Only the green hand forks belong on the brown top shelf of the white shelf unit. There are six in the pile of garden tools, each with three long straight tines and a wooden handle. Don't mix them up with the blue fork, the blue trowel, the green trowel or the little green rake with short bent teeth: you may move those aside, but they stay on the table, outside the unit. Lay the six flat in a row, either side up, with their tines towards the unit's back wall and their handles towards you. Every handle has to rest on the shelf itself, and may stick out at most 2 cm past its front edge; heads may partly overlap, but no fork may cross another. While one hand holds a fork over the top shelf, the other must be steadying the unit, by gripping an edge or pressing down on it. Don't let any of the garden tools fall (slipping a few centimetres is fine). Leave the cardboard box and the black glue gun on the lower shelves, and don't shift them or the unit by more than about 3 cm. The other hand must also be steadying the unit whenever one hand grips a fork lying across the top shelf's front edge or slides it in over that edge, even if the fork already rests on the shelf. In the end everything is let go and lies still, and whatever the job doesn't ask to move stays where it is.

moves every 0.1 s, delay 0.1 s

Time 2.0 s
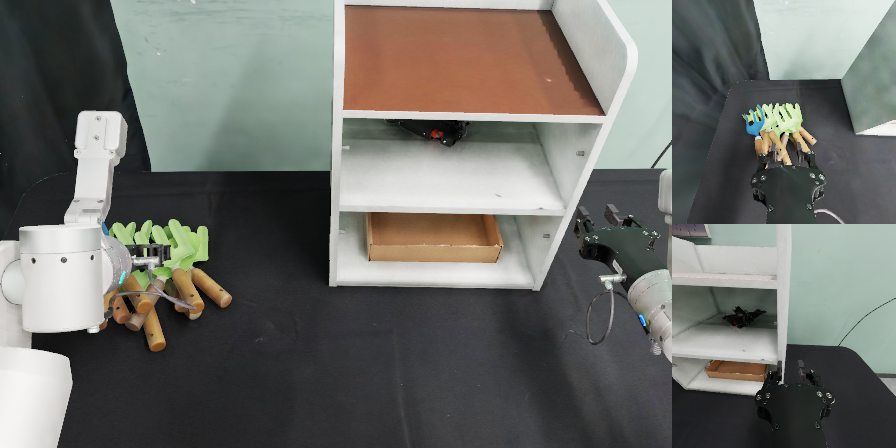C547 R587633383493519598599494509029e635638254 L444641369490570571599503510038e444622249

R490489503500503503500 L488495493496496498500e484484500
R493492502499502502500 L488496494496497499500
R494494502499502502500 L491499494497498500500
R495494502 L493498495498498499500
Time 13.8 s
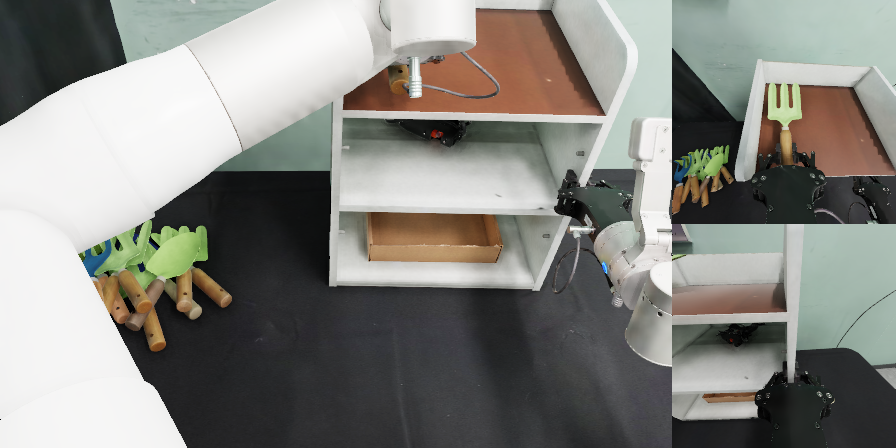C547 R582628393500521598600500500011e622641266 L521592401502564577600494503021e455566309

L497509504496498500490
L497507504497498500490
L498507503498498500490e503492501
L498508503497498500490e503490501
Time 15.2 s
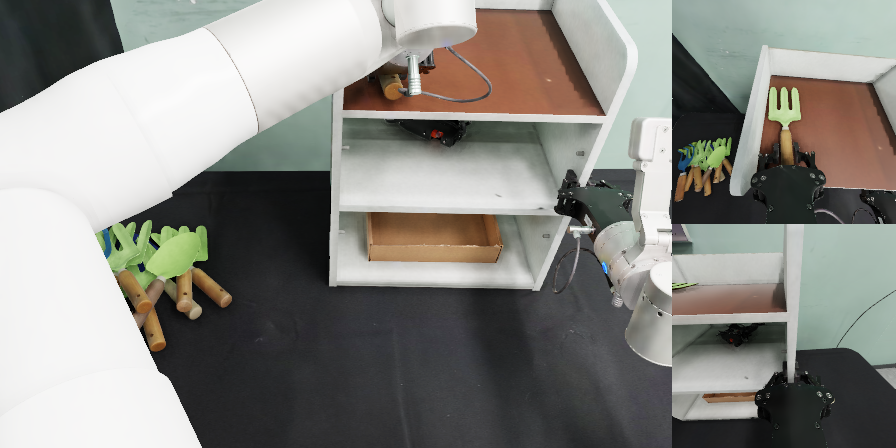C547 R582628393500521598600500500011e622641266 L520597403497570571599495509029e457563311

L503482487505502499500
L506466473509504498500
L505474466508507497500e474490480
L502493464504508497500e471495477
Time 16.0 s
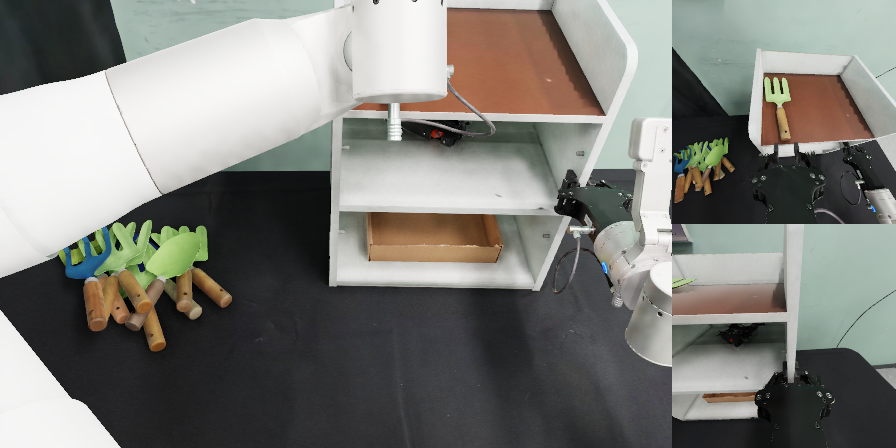C547 R582628393500521598600500500011e622641266 L519591384510563577599490496029e442562299

L485515487
L482516491497499501500
L477520492496498501500
L471525491495497501500
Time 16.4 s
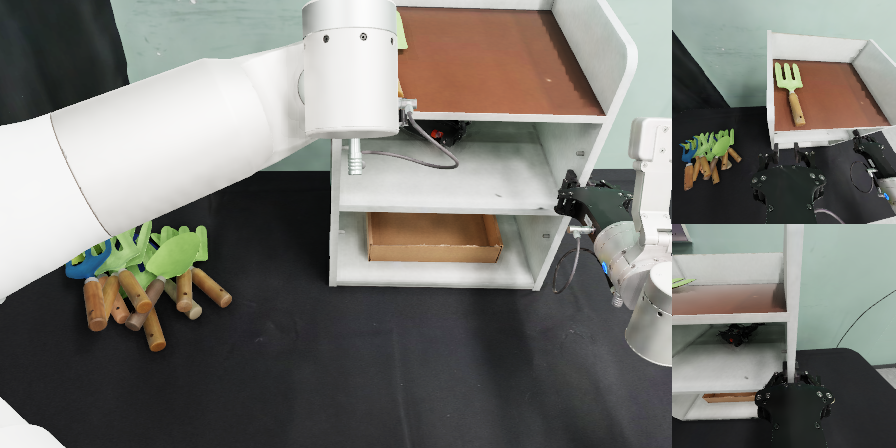C547 R582628393500521598600500500011e622641266 L511598379509567574599490497029e436565292

L481517494497498501500
L481517495497498501500e492499487
L476520494496498501500e491500485
L469523494495496501500
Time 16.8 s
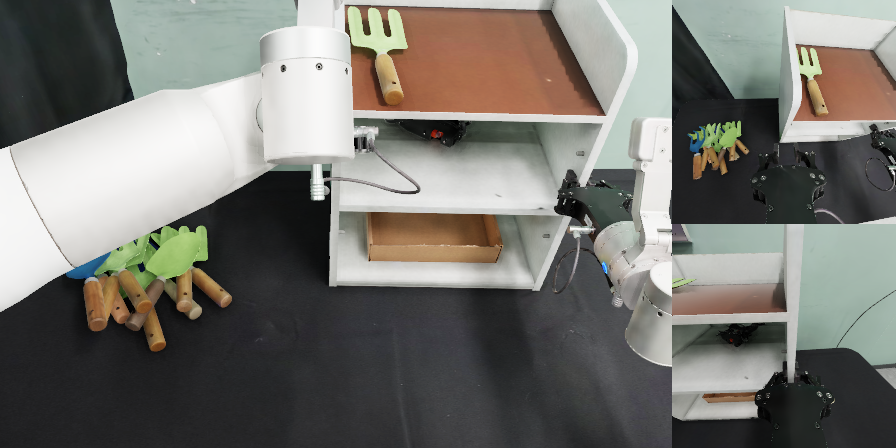C547 R582628393500521598600500500011e622641266 L502606376506571571600491500029e432566286

L480515497497497500500
L480516497496497501500
L474519497495497501500
L469524496494495501500
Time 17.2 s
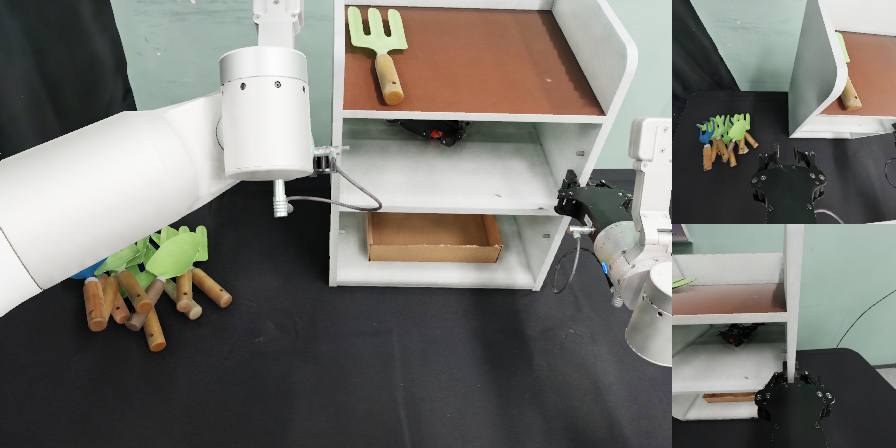C547 R582628393500521598600500500011e622641266 L493612375502574567600493505029e429568281

L479516497497496501500
L480516497497497500500
L474519497495497500500
L467523497494495501500
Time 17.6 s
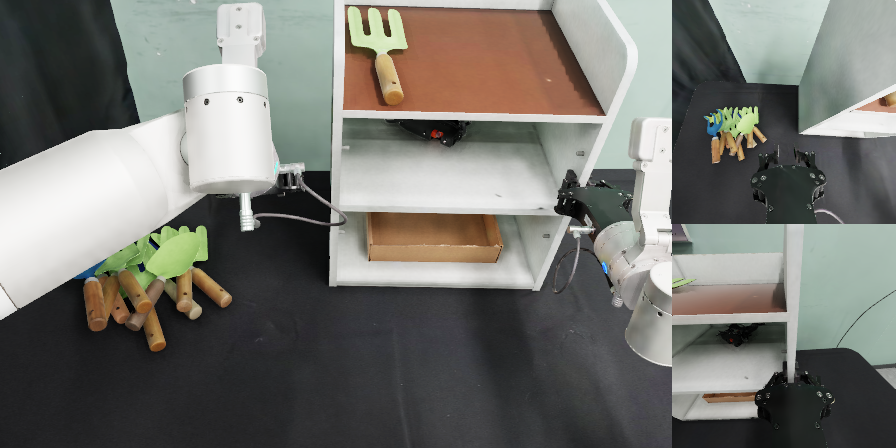C547 R582628393500521598600500500011e622641266 L483619374499578563599494510029e427569277

L479515498497496500500
L479516497497497500500
L474519497495496500500
L467523496494495501500
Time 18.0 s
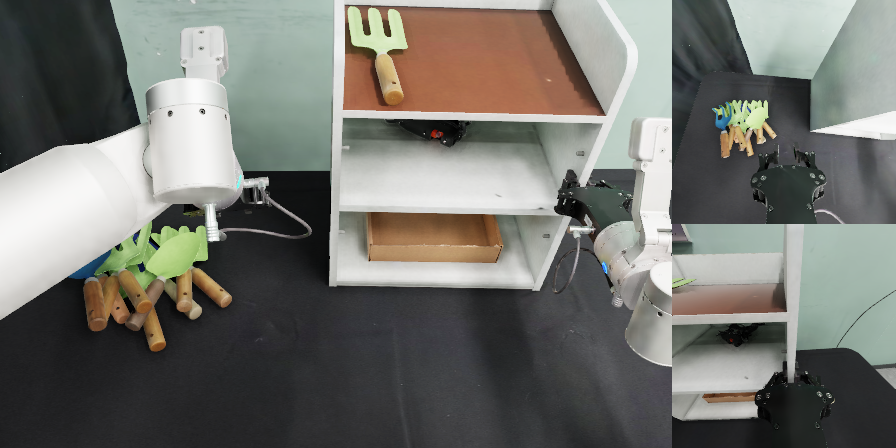C547 R582628393500521598600500500011e622641266 L473626373495581558599495515029e426570274

L479515498496497500500
L478515497496496500500
L474517497496496500500
L468522495495495500500
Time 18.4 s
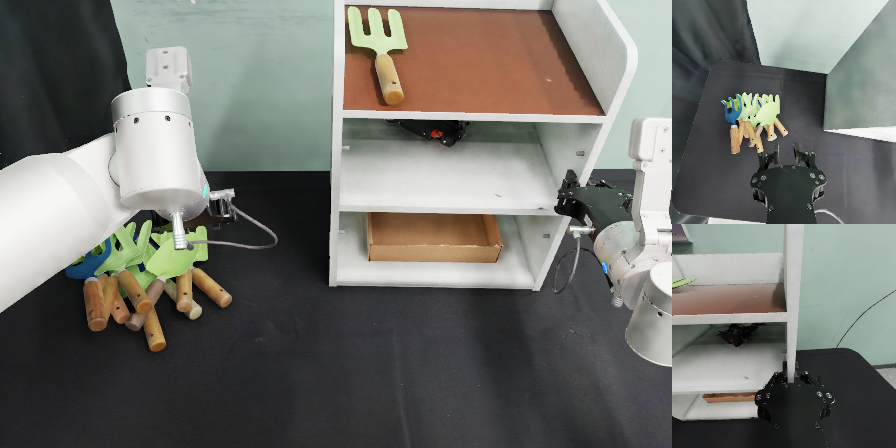C547 R582628393500521598600500500011e622641266 L463633372492585553598496520029e425571272

L478515496496496500500
L478515496496496500500
L474517496496496500500
L467521494495495500500
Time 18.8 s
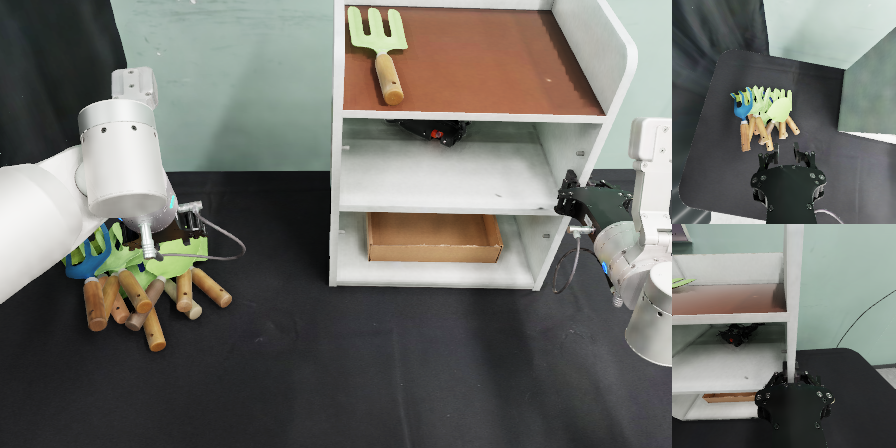C547 R582628393500521598600500500011e622641266 L454639371489587548597498526029e425572270

L478514496497497500500
L478514495497496500500
L474517494496496499500e499508496
L469520492495495499500e499508496
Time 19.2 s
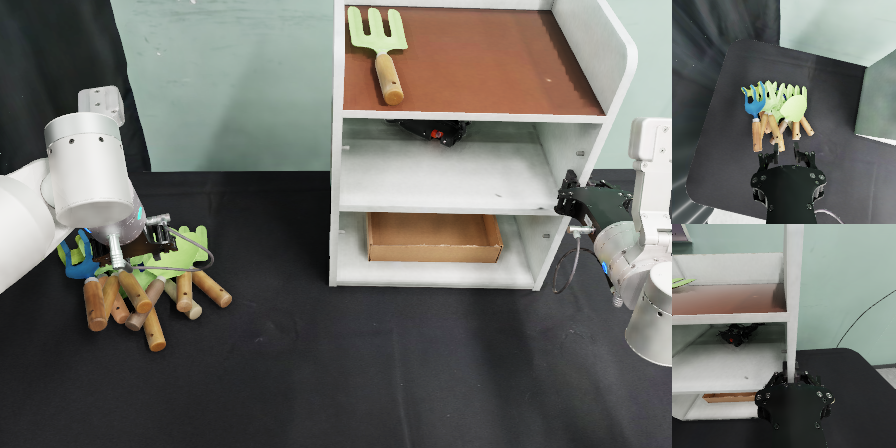C547 R582628393500521598600500500011e622641266 L444645370487590543595499531029e424572268

L478514495497496499500
L482511495498497500500
L484510495498498500500
L484510494497498500500
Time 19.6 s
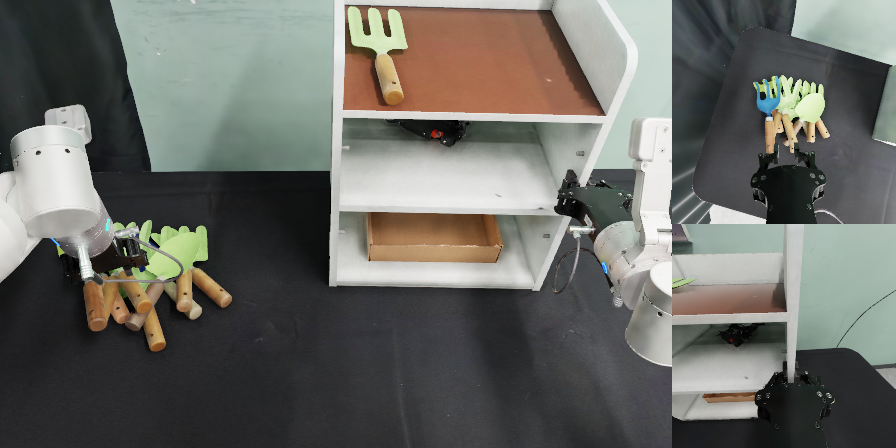C547 R582628393500521598600500500011e622641266 L435650368486591539594499535029e424574267

L487508495498498499500
L490507497499498499500
L491506497498498500500
L492505497
